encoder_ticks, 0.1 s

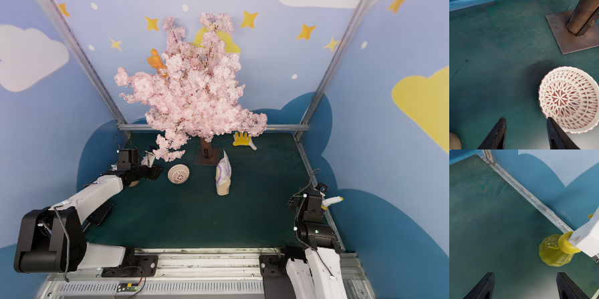R joints -7 33 31 -43 23 24, 198 -394 162, 59 -47 -65, -64 -77 -2, 68. L joints 0 85 50 -14 14 14, 387 267 124, 64 -25 -73, -34 -94 2, 45. Camera -45 -55 805, 63 -1 -78, 0 -100 1
1963,2425,2405,1555,2309,2316,68,2050,3017,2622,1884,2212,2211,45

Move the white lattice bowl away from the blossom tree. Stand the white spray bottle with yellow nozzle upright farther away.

1868,2403,2451,1456,2302,2315,68,2056,3066,2713,1749,2265,2257,45
